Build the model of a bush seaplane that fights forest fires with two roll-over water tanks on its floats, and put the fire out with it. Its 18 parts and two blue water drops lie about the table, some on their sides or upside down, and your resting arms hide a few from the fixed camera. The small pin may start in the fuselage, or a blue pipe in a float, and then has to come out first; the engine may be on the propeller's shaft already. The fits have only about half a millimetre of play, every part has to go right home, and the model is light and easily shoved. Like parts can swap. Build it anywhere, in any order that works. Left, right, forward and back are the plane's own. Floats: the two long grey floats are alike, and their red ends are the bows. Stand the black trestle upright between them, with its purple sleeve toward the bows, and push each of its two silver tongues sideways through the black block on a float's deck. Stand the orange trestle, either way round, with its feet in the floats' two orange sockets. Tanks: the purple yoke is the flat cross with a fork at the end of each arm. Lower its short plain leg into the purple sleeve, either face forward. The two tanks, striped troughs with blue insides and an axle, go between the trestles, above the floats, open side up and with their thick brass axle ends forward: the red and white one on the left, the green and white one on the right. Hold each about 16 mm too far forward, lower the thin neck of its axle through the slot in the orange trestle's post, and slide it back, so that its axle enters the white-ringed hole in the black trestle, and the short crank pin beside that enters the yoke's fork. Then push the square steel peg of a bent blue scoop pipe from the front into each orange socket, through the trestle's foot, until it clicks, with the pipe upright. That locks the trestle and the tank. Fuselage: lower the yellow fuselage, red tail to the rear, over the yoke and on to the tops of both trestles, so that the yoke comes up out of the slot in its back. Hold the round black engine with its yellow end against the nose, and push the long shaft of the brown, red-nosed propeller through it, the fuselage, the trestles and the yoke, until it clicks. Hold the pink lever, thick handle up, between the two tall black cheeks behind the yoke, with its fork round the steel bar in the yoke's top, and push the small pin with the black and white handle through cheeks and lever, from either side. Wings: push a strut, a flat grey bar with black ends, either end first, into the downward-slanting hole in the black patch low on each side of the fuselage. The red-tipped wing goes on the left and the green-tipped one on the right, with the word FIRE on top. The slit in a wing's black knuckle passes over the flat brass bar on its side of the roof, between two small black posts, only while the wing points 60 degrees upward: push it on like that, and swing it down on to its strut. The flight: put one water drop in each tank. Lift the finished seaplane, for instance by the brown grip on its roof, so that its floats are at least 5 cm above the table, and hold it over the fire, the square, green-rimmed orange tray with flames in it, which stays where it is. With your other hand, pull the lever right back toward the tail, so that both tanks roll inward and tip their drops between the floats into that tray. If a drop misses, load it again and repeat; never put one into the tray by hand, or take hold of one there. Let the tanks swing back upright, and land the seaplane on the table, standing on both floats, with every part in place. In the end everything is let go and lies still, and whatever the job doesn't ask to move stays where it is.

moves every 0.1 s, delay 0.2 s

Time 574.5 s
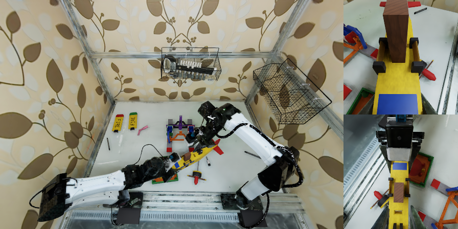C550 R522655328443577471454500589025 L506682319575553539546500411045

R502502501 L504488502501500496490
R502498494501501499500 L504488502502500496490
R502495487501501501500 L504488503502499496490
R504489474501501503500 L504488503502499496490
R506484463502501505500 L504488502501500496490
R506482461502501506500 L504488502501500496490
R508484460502502506500 L504488502501500496490
R509488461501502506500 L504488503501499496490
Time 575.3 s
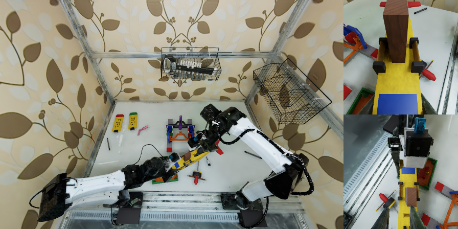C550 R524651318440575471453496588025 L506682319575553539546500411045

R510491461500502506500 L503489503502499497490
R511495465500502505500 L503486505502497497490
R512499469500501503500 L503484505501496497490
R509508483500502499500 L503478509501492497490
R507513496499502495500 L502473513501489498490
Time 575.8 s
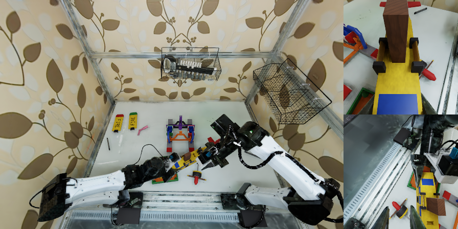C550 R528647303435570472453491588024 L506682319575553540547500412045

R505519505499503492500 L502470516501487498490
R505522509499503490500 L500471518500485499490
R507523509499502490500 L498473518500483500490
R508523510499503490500 L497474518500483501490
R509521513498505494500 L497473519500482501490
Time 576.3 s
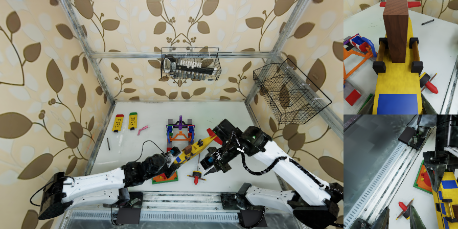C550 R530650300437572470453496588024 L508671324571550550557500418045

R509520515497507497500 L496473521500481501490
R509517519495510502506 L496475523500480500490
R507513520494511507505 L495478525500479500490
R506509521495512510506 L494483528500478501490
R505507520496512512500 L493486530501478501490
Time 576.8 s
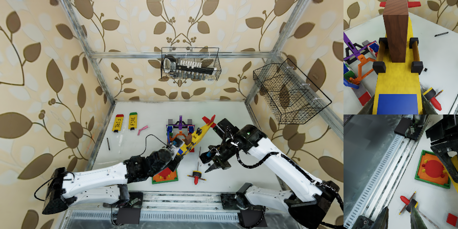C550 R534656307435571472465505593029 L510661330561549562571499430045

R506504519497512513500 L492487530501477501490
R507503519498512514500 L492488530501477500490
R509502519499513514500 L491486532501476500490
R510503518499513514500 L490486533502476500490
R510502519499513513507 L489486533502476501490
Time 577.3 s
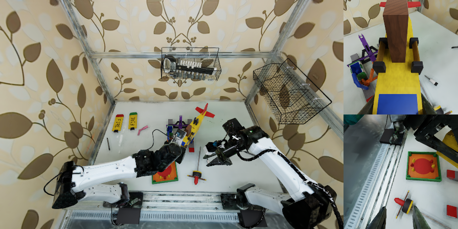C550 R537659315423560480482509598032 L512657338548550572583499445045

R509501520498512513507 L489488532502476501490
R504499529494511510506 L488491533502476501490
R500498537489510507500 L488494533502477502490
R498499530490507504500 L486497525501481502490
R495496534490506501500 L486497522502483503490
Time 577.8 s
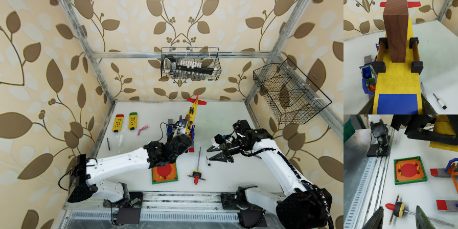C550 R541661325412546492500516599040 L513653350530549582594498467045

R493495536489506500500 L486497520502483503490
R491497542486506499500 L487497523502483503490
R490503543484506499506 L487498525502483503490
R489506542484505499506 L486499524502483503490
R488507541484505499500 L487498523502483504490
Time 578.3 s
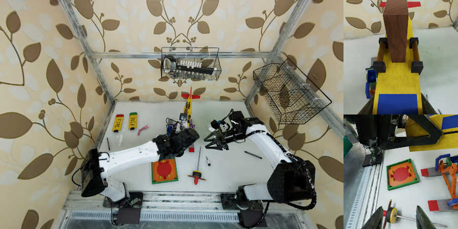C550 R539660342411544492507531595043 L514652358518550585598497481045

R488511541484505499500 L488499521502485504490
R487514540484505498500 L488500519502487504490
R487516539484505498500 L486502517502488504490
R491511526489504498500 L486501513502490505490
R492511522490504499500 L486502511503492505490
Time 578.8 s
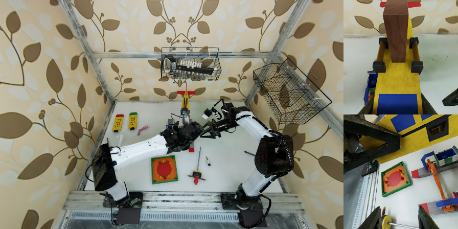C550 R536665357410543489512548587045 L515653364510550586600496491045

R492511519492503499500 L487502509503493505490
R491513522492503499500 L487502509503494505490
R492514519492502498500 L488504509503494505490
R493511515493502499500 L488504508503494505490
R494507512495501499500 L488505507502495505490
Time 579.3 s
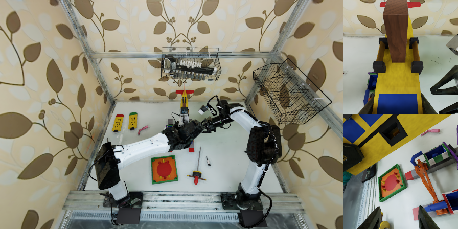C550 R533671367410542487517560579045 L515653367507550587600495494045

R495507508496501499500 L488506506502495506490
R495507508497500499500 L487507506502495506490
R495508507497500499500 L487509505501495507490
R494508508497500499500 L487510505501495507490
R494508506496500499500 L487510505501495507490
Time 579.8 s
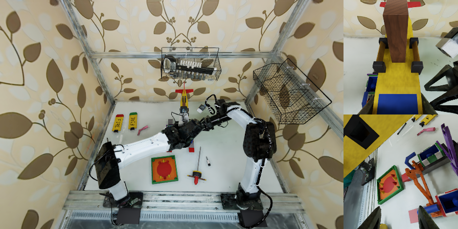C550 R532672371410542486518562576046 L515653367508549587600493495045

R495506504497500499500 L487510505501495507490
R496505503 L487509504501495507490
R497503501 L487509504501495507490
R497503501 L487509504501495507490
R497503501 L487509504501495507490
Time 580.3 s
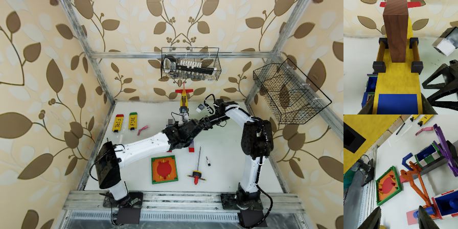C550 R532674373410542486518564575046 L515654368507549587600494495045

R497503501 L487508504501496507490
R497503501 L487508504501495507490
R497503500 L488507503501496507490
R497503500 L490505502501496506490
R497503500 L490504502501497505490
R498503500 L490504502501497505490
R498503501 L490504502501497505490
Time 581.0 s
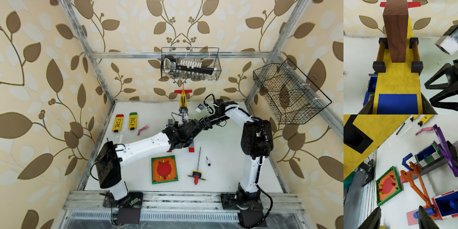C550 R531674373410542486518564574046 L514655368506549587600495496045

R498503501 L491503502501497505490
R498503500 L491502502501497505490
R498502500 L492502501501497505490
R498502500 L492502501501497504490
R498502500 L493503501501497504490
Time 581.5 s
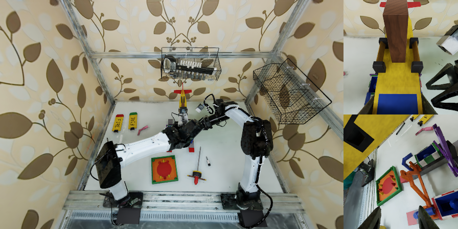C550 R531674373410542486518565574046 L514655369505549587600496497045

R498502500 L493503501501498504490
R498502500 L493503501500498504490
R499502500 L494503501500498504490
R499502501 L494502501500498504490
R500502501 L494502501501498503490
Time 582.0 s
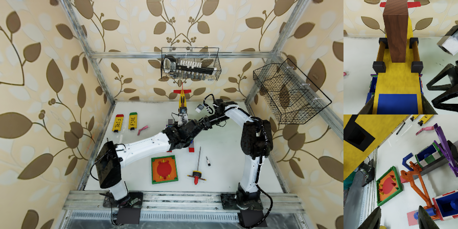C550 R531674373410542485518565574046 L513655369504549587600497497045

R500502501 L494502500501498503490
L494502500500498504490
L494501501501498503490
L494501501501498503490
L494501501501498503490
L494501501501498503490
L494501501501498503490
L495501501500498503490
L496501500
L497501500
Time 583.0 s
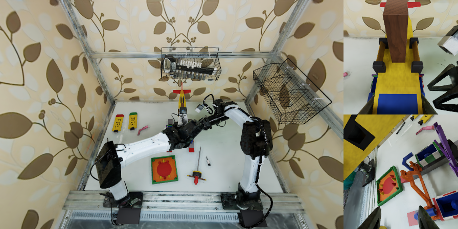C550 R531675373410542485518565573046 L513655369503548588600498498045

L498501500
L498501500
L498501500
L498501499
L499501499
L499501499
L499501499
hold
L500503500
L500505501500500501490
L501511502
L501515502501501501490
L501513502
L501511502
